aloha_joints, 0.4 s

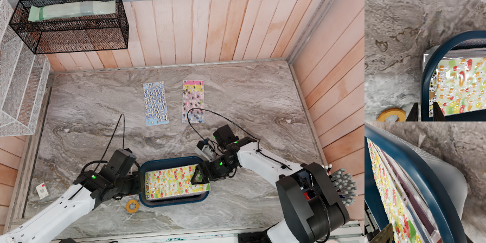R joints 21 99 50 -39 -44 4, 214 -96 48, -23 65 -72, 21 -69 -69, 66. L joints -36 80 43 -35 11 -42, 210 112 63, 13 -33 -93, 5 -94 34, 17. Camera 55 -32 861, 43 -2 -90, -7 -100 -1
[-0.628, 1.397, 0.759, -0.610, 0.191, -0.737, 0.18, 0.366, 1.734, 0.879, -0.684, -0.765, 0.068, 0.72]

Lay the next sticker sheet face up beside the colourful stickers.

[-0.628, 1.397, 0.759, -0.610, 0.191, -0.737, 0.17, 0.248, 1.735, 0.880, -0.794, -0.769, -0.097, 0.72]
